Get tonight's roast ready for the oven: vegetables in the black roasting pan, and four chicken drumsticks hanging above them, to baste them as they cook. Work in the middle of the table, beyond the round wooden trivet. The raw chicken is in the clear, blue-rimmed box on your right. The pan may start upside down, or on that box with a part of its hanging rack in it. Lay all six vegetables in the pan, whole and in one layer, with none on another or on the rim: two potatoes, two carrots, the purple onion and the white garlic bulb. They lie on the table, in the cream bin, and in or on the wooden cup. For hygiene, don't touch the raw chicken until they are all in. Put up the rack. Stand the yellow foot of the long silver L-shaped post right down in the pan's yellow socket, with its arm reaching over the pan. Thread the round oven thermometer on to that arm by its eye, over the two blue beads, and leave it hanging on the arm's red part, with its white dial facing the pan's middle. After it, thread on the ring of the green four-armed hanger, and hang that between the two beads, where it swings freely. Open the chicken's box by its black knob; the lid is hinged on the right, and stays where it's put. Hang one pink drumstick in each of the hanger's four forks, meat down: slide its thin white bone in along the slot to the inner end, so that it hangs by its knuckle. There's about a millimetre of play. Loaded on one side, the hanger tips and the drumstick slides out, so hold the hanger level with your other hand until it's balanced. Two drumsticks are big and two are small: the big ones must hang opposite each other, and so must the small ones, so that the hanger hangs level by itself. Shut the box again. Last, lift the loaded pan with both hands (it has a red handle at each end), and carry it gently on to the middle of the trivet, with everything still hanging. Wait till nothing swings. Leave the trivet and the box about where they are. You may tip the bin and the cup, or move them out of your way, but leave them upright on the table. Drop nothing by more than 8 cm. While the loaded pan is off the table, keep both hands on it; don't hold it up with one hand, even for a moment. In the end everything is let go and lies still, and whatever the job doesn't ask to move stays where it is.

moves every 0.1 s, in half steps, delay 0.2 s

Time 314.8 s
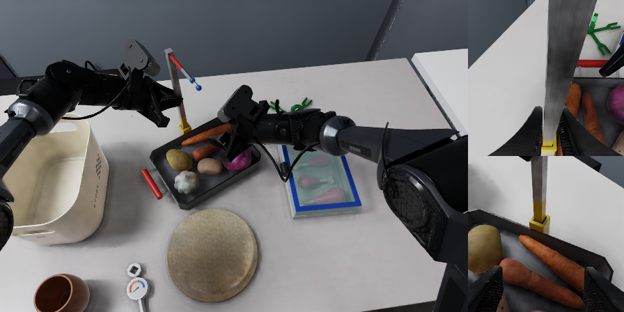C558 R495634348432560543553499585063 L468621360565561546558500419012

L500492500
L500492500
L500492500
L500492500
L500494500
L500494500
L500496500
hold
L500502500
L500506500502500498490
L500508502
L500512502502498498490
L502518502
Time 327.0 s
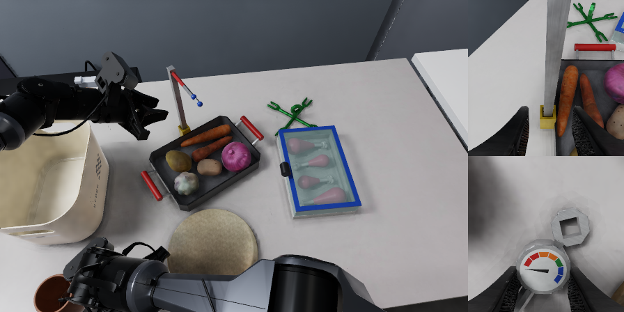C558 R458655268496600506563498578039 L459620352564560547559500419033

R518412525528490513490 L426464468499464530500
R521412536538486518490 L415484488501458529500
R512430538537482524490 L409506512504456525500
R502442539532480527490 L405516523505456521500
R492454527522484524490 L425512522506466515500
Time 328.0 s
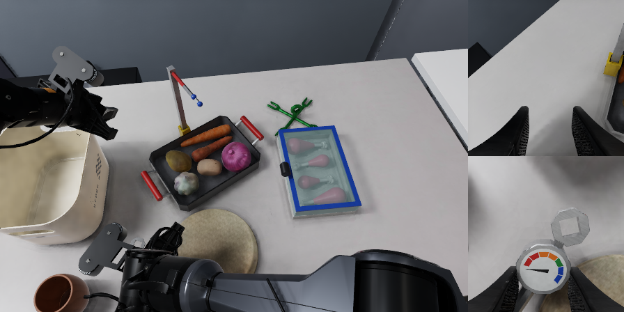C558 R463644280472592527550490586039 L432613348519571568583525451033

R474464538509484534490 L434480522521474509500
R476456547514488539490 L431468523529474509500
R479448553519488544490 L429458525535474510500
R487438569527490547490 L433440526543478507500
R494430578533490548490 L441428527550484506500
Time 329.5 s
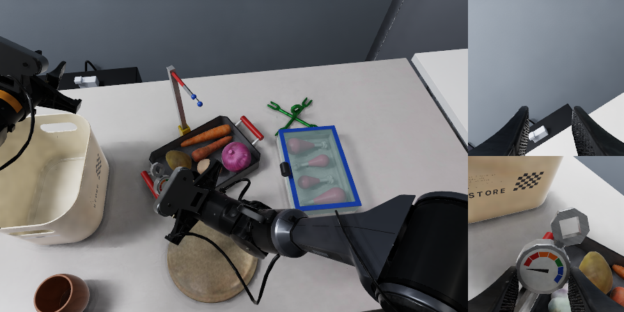C558 R473631314430545555549475583039 L418591354509521597588544483033

R543422545536514518490 L558490467506534485500
R540426539534512516490 L552494468505532485500
R547424538536514514490 L555500462500534486500
R551422537539516512490 L558502457498536486500
R546426532535514512490 L553504460496532487500
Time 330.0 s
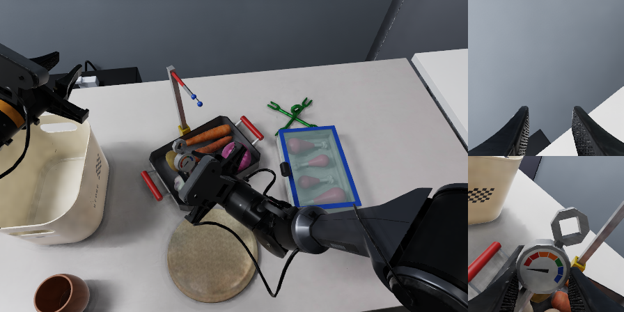C558 R483624322433528569558462572039 L428589349530515594586538467033

R543428535533514511490 L557510450492536485500
R541428537533514511490 L560518443488538484500
R526438528525510508490 L546516453490530486500
R504450525517506507490 L545518446486530488500
R486464526509502506490 L546522439482534487500
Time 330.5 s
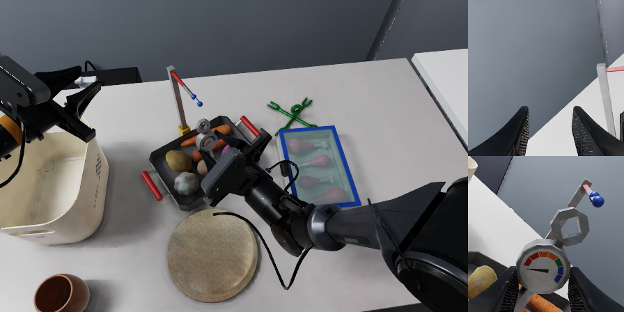C558 R492617328439513579565452558039 L438591341549515586580530448033

R480466521507500507490 L537518447483528489500
R481470517505500507490 L538524441480530489500
R485476508503500505490 L536526439478530488500
R487478506 L533522445480526489500
R487478506503498505490 L529522446481524491500
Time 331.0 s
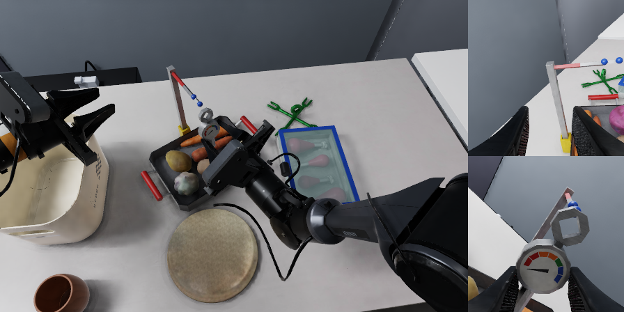C558 R493614331441508580567450555039 L445595332565520573571520432033

R485478504503498505490 L522518451481520493500
R488480502 L519518455483518493500
R492486501 L517514460485516494500
R494490499 L513512468487512494500
R496492497 L510510473489510494500
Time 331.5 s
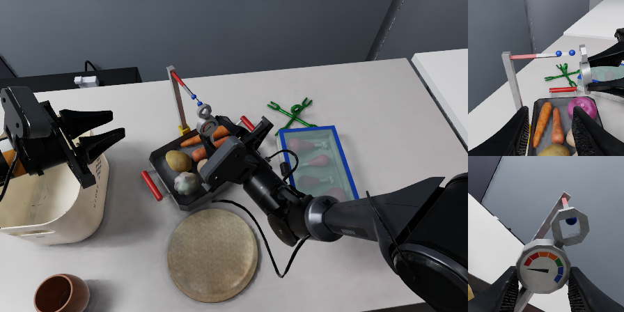C558 R492613333441507581568450554039 L450598323575526561561509421033

R498492498 L508508477489508494500
R500492498 L508510477491510494500
R500494500 L508510475491510494500
L508510475491510494500
L505508479491508494500
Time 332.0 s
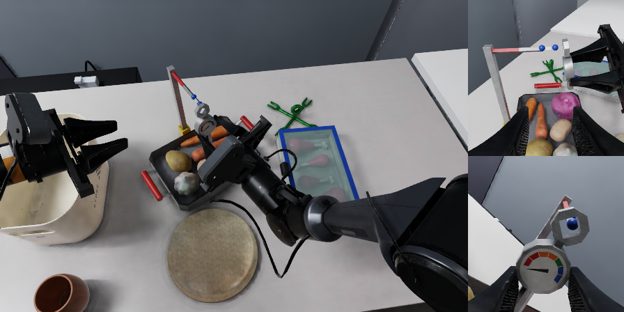C558 R491612332441507580568450554039 L452600319579528555556504417033

L505504485493504495500
L504504488495504495500
L501502492495502495500
L501502492497502495500
L501502492497502495500
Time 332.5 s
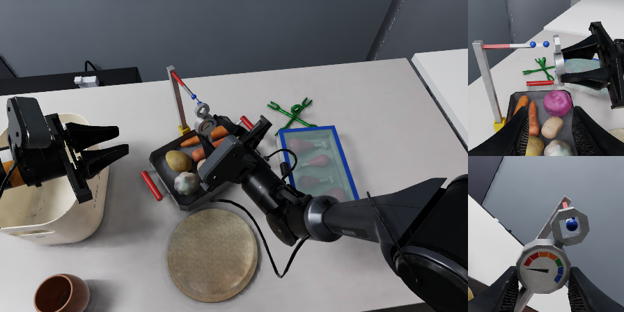C558 R491612332441507580568450554039 L452600318580528553555501416033

L501502494
hold
hold
hold
hold
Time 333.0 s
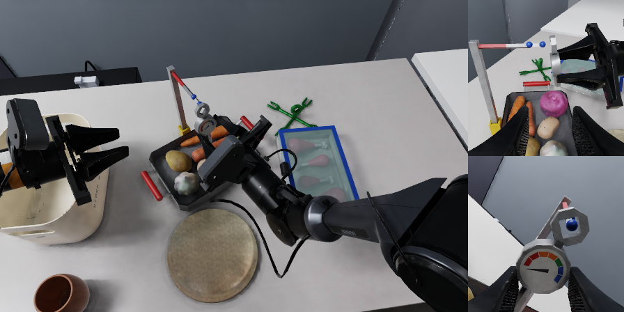C558 R491612332441507580568450554039 L453600317581528552554500416033

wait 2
R502502502498500502490
R503502507498498502490
R505504509
R503506509
R501508506498496500490
R500508502
R500510502
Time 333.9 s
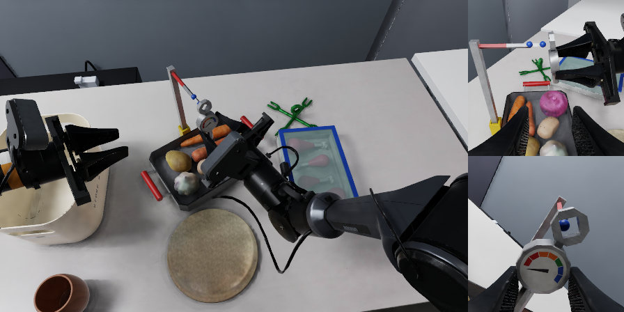C558 R492611334440506580568451554039 L452600317581528552554500416033

R498512500
R498512500
R498512502
R498510502
R495510505
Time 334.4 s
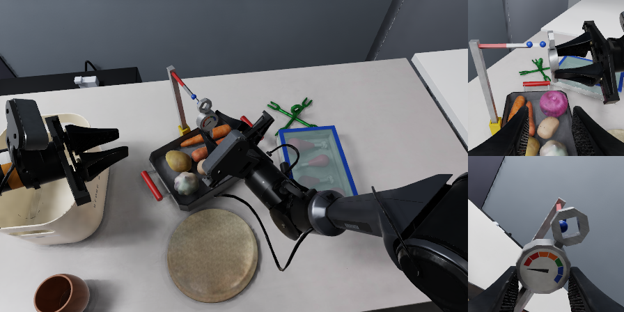C558 R492611334440506579568451555039 L452600317581528552554500416033

R495508507
R492506509
R492504511
R494504511
R494502511
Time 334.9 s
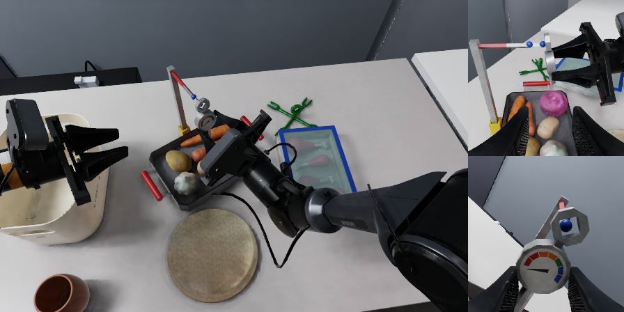C558 R490612335439506579567451556039 L452600317581528552554500416033

R494502509
R492502509
R492502511
R492502513
R492502513
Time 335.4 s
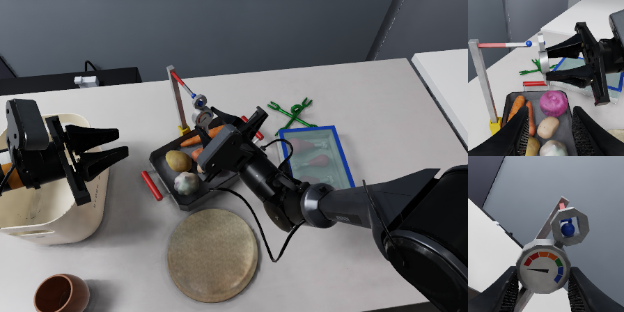C558 R489612337439507579567451556039 L452600317581528552554499416033

R492500513
R492500513
R492502513
R492502513
R492500511
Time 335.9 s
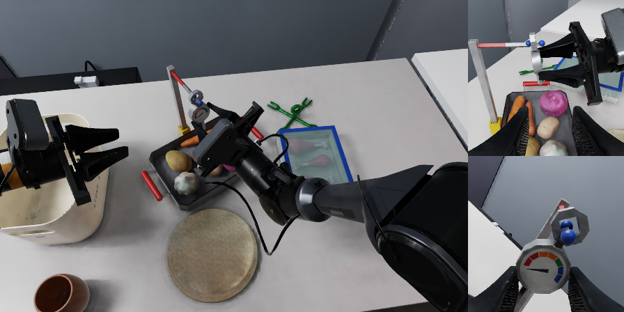C558 R487611340439507579567451556039 L452600317581528552554499416033

R490500513500500502490
R490502515502500502490
R485506520507500505490
R484508524513500508490
R481504527516500513490
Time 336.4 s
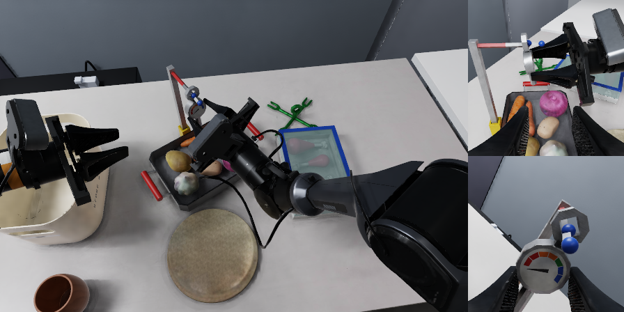C558 R485612342439506579568452556039 L452600317581528552554499416033

R481500527520500513490
R482496525517500511490
R484494522511500508490
R489494517508500503490
R492496513
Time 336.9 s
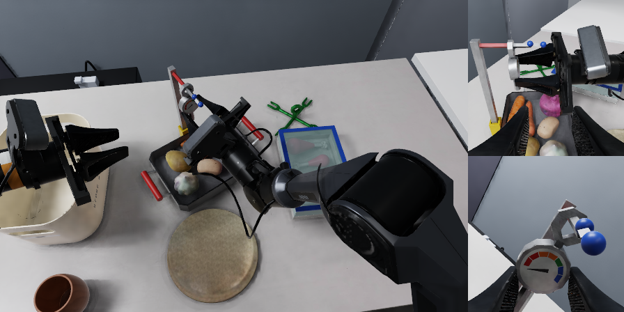C558 R481614348439496579571452552039 L452600317581528552554499416033

R492496513
R490496513
R492498511
R494502509
R494504509
